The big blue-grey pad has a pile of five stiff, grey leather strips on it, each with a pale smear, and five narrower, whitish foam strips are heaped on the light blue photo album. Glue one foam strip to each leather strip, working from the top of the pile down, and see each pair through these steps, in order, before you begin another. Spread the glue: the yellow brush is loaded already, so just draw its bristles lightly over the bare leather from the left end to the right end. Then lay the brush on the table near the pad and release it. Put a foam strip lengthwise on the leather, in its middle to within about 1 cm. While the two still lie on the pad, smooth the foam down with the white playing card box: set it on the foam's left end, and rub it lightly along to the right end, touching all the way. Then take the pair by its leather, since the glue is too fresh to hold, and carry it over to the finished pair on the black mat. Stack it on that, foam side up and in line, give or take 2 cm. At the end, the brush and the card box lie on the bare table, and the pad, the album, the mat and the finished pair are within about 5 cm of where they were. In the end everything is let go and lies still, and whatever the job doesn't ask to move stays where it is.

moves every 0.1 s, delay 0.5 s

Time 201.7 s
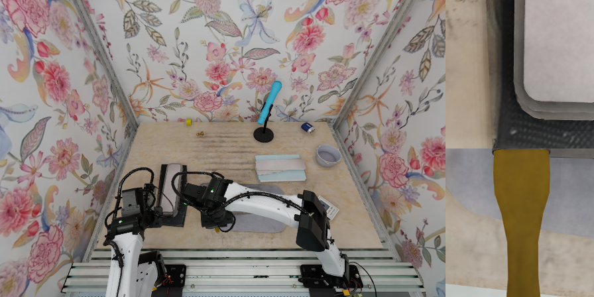C549 R493686325499600504599501513017 L433690335498586551600500504038

R504500497498501498500
R503500498
R502500499
hold
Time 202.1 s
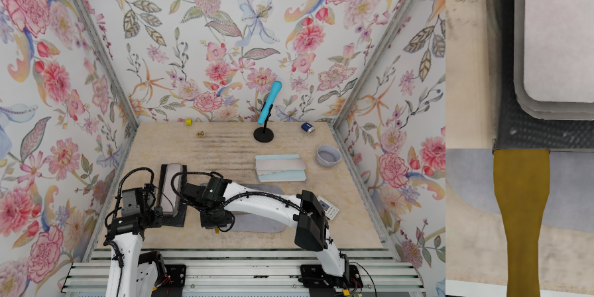C549 R493686325499600502599501513017 L433690335498586551600500504038

hold
hold
hold
R500507501
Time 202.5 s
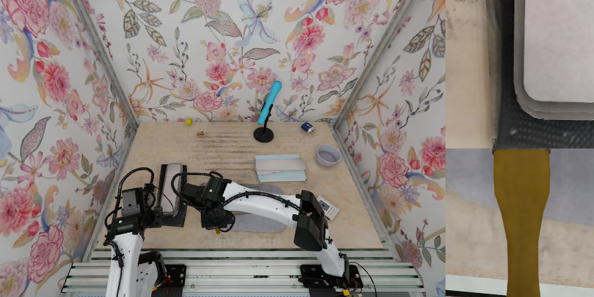C549 R494686324501600501599499512017 L433690335498586551600500504038

R500514501
R500519501
R499520501
R497513501
R497508502
R504506502
R512505502
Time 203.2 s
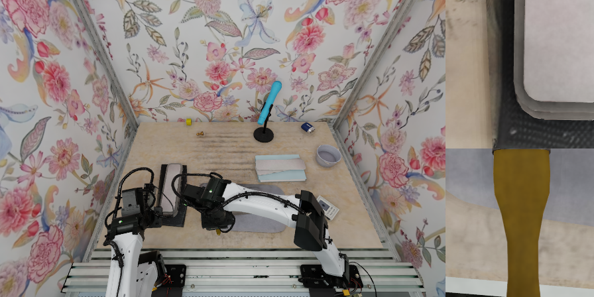C549 R495689324502600500599498512017 L433690335498586551600500504038

R521505501
R528500502
R534495504
R534494506501499503500
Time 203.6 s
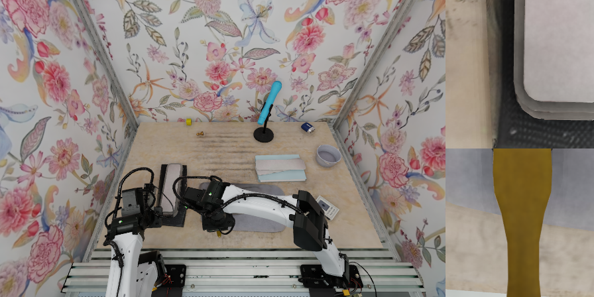C549 R495692324502600500599498512017 L433690335498586551600500504038

R533494506502498504500
R531495505502498505500
R532495504502497505500
R532496504502497505500
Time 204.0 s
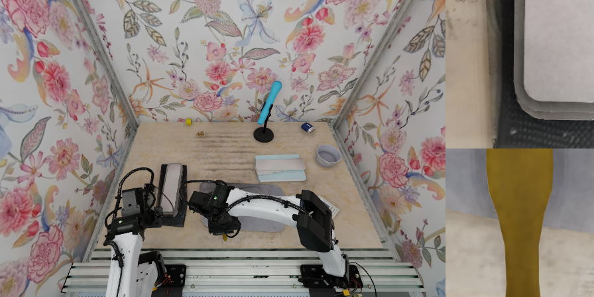C549 R503696322505600499599495511017 L433690335498586551600500504038

R531496505502497505500
R531497505502497505500
R531498504502497504500
R532499504502497504500
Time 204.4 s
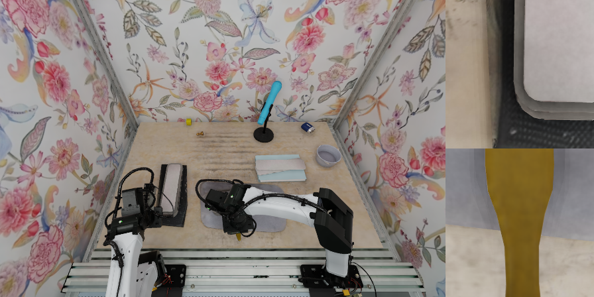C549 R515696323505600498599495510017 L433690335498586551600500504038

R533499503502497504500
R534500503503497504500
R534500503502497503500
R534500503502497503500
